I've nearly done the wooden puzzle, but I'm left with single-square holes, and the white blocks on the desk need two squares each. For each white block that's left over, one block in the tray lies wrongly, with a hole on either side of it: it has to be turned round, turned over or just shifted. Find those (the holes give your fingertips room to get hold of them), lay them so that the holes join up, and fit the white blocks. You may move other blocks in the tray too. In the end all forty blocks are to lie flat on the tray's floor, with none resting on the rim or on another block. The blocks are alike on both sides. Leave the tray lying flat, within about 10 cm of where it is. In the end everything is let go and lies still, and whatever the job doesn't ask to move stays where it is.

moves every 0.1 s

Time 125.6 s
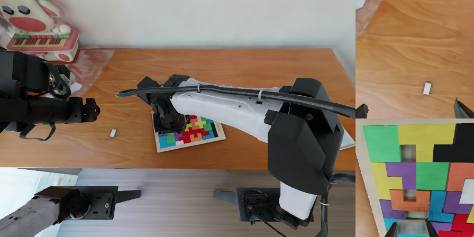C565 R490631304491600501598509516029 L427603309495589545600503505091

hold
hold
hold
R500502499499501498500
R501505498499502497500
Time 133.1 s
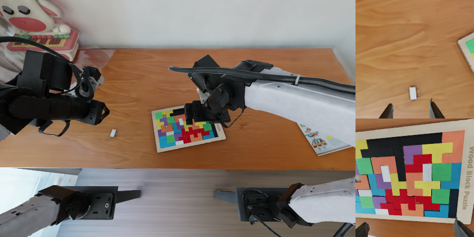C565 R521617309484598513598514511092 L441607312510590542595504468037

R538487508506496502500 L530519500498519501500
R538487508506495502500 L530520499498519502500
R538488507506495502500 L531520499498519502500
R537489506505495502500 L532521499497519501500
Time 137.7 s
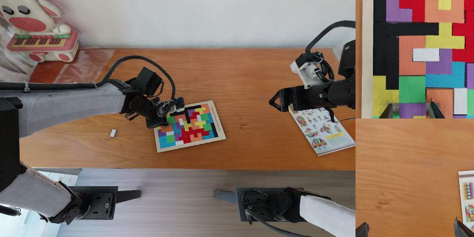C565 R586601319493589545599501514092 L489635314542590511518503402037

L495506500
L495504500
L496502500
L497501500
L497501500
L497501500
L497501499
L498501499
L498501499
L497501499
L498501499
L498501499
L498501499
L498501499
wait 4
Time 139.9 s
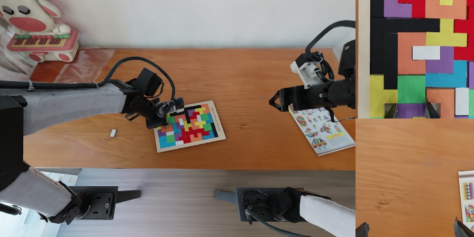C565 R586601320493589545599501514092 L489636314542590510519502402029

L499501499500500501495
L499501499500500501495
L500501499500500500505
L499500500
L499501499
hold
L500498500
L500496500501500500500
L500492501502500499500
L500489501503500498500
L501485501504500498500
L501482502504500497500
L502480504505500497500
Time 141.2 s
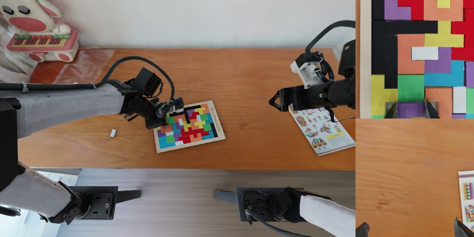C565 R586601320493589545599501514092 L488635314542590511519503402029

L502480503505500497500
L507481504504508499500
L511482505502515501500
L523481513503521500500
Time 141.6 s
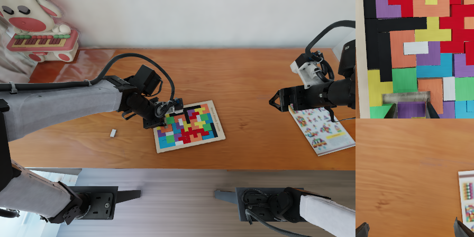C565 R586601320493589545599501514092 L488632313540591506512502401029

L533484519504525498500
L532494515503525498500
L530498512503523497500
L528498509503520496500
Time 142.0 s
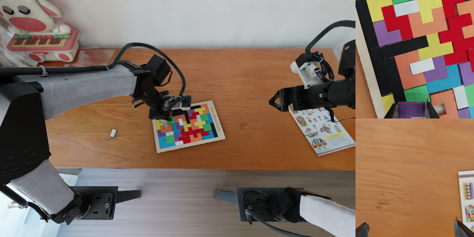C565 R586601320493589545599501514092 L493632317539592497491501400029

L523495506503515496500
L520496505502513496500
L518498505501511496500
L518500505501511496500
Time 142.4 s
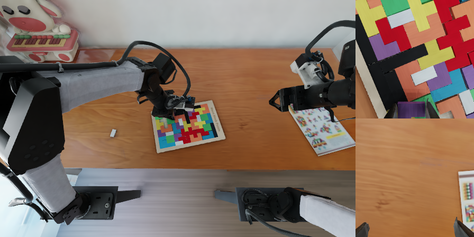C565 R586601320493589545599501514092 L496633318539592493480501402029

L517501504501511496500
L518500504501511496500
L517500504501510496500
L516498504501508496500
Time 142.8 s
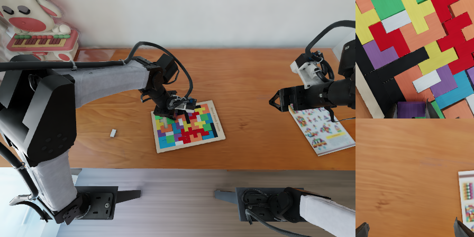C565 R586601320493589545599501514092 L498635318539591489472500404029

L514496503502506496500
L513495502502504497500
L511495501501503497500
L511495501501502497500
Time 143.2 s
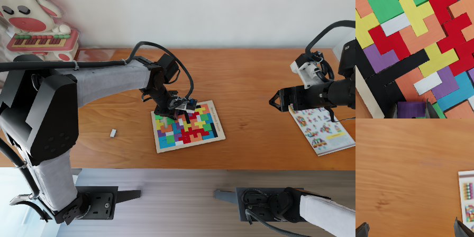C565 R586601320493589545599501514092 L498635319540591489470501405029

L511495502501502497500
L509496501
L506497501
L503499501
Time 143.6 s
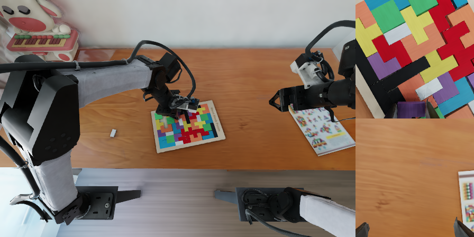C565 R586601320493589545599501514092 L500634319541590488468502405029

L502500501
hold
hold
hold
L500500501500500500514
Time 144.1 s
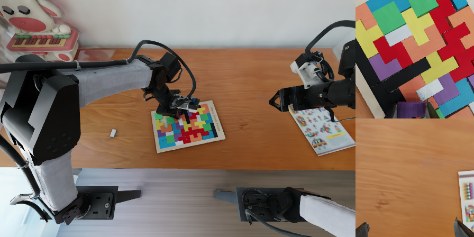C565 R586601320493589545599501514092 L501634319542590488468502405031

L500500500500500500513
L500500501500500500507
hold
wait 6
L499499500498493503500
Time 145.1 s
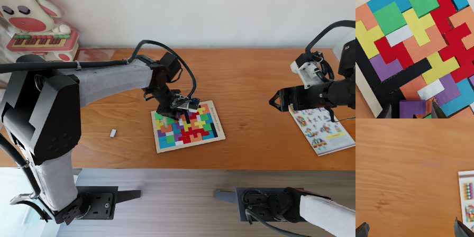C565 R586601320493589545599501514092 L501634319542590488468502405041

L499497500497486506500
L499496501496479508500
L498496502496476509500
L497494503497473510500
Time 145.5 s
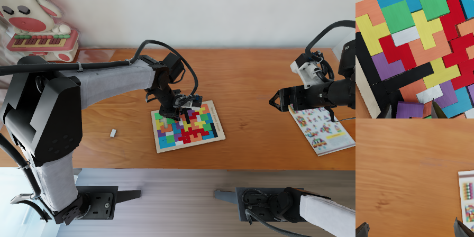C565 R586601320493589545599501514092 L502634318538592490483496401041

L496492505498472510500
L496491506499471509500
L496489507500471508500
L495487507501470507500
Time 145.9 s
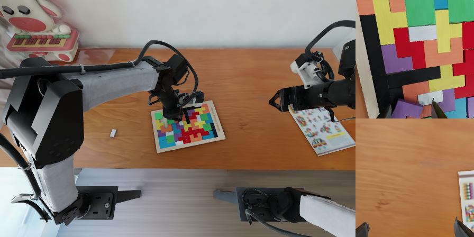C565 R586601320493589545599501514092 L501635318531595494509491401041

L496485508502470507500
L496483508503470506500
L497482509504470505500
L496481509504470504500
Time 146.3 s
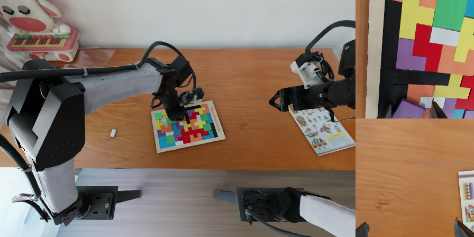C565 R586601320493589545599501514092 L501635319524597500534491406041

L496480510505470504500
L496480510506470503500
L497480510507469502500
L497480510507469501500
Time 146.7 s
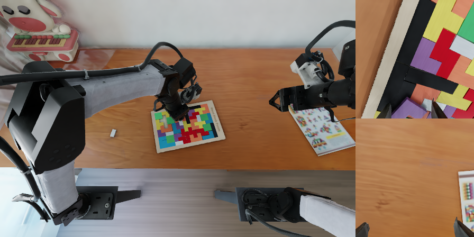C565 R586601320493589545599501514092 L501635320519598505557493418041

L497482510508469501500
L495484509508469501500
L494486508508469500500
L493488507508469500500
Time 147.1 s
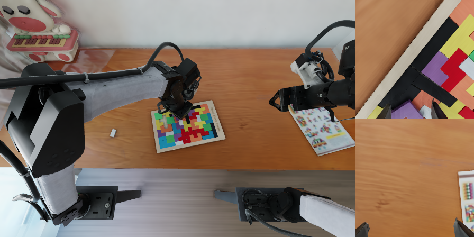C565 R586601320493589545599501514092 L503634322515598513577497436041

L491490505508469500500
L490494504508469500500
L490495503508469499500
L490492503507477500500
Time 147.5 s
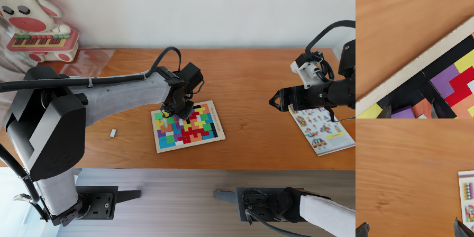C565 R586601320493589545599501514092 L503636323511597520591499458041

L490490502506484500500
L491488503505490500500
L491488503505494500500
L492488503505495501500
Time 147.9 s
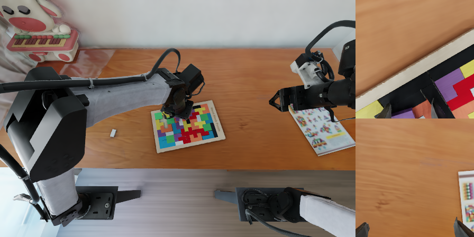C565 R586601320493589545599501514092 L502636323509597522594499465041

L492488502505496501500
L494490502504497500500
L496494501503498500500
L498499501
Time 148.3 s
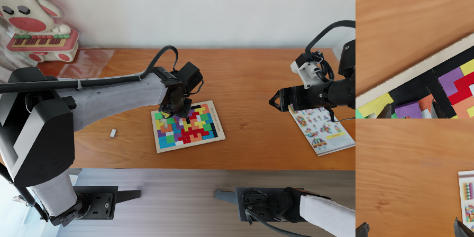C565 R586601320493589545599501514092 L501632324509596526595500468041

L499502500
hold
hold
hold
L499499498499497500500
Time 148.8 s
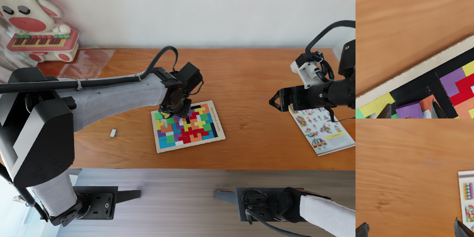C565 R586601320493589545599501514092 L501633324508596527595501469041

L499498497499493500500
L498497496499489500500
L497496496500487499500
L497496497500486499500
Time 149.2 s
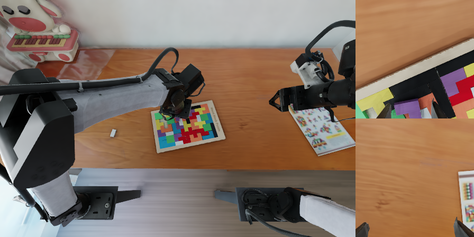C565 R586601320493589545599501514092 L501632323506596527597500478041

L496497496500485499500
L496499496500485499500
L495501495500485499500
L495501497500489500500
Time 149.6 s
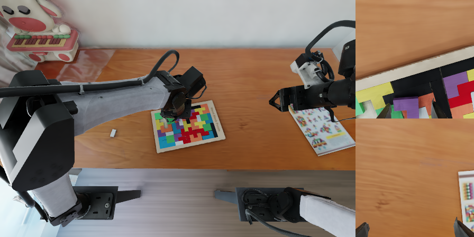C565 R586601320493589545599501514092 L500633322504596528600499491041

L496499498500493500500
L497498500500496500500
L497498499
L497498499
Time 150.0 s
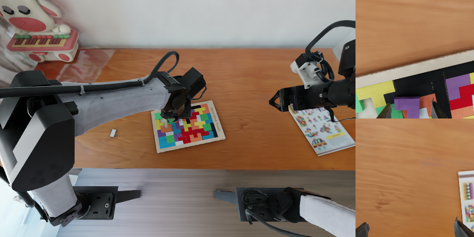C565 R586601320493589545599501514092 L500633322503596528600498496041

L498498499
L498498499
hold
hold
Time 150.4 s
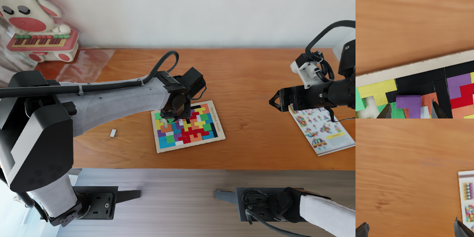C565 R586601320493589545599501514092 L499633322502596528600499496041

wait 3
L500503500500501501500
L499505500
L499507499499501502500
L499508499
L499510499
L498512498498501502500
L498512498498501502500
L499511499498501502500
L499511499
L499510499
L499511499
L499510499
L499510499
L499510499
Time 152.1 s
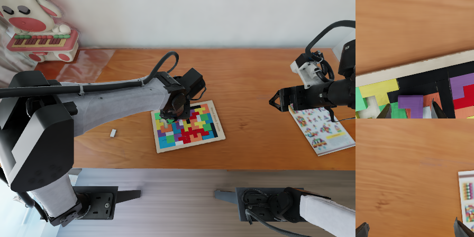C565 R586601320493589545599501514092 L499634321501596528600500496041

L499509499
L500505500
hold
hold
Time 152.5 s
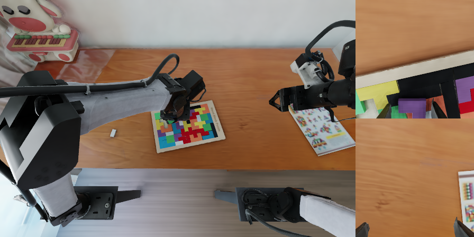C565 R586601320493589545599501514092 L498635321500596527600501496041

hold
hold
L501500500500500500482
L501500500500500500482
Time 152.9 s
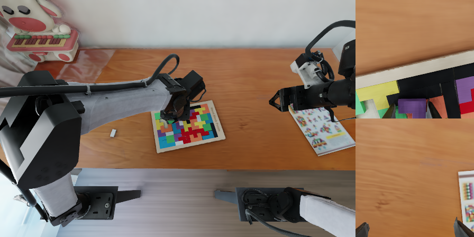C565 R586601320493589545599501514092 L498636321500596526600502495030

L501499500500500500491
L501499500500500499495
L501499501500500499495
L501499500500500500495
L501499500500500500505
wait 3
L501496501501500499500
L502493501
L502489501502500498500
L502486502503500497500
L502482502503500496500
L502478502504500496500
L501477501502507498500
L500475501501515500500
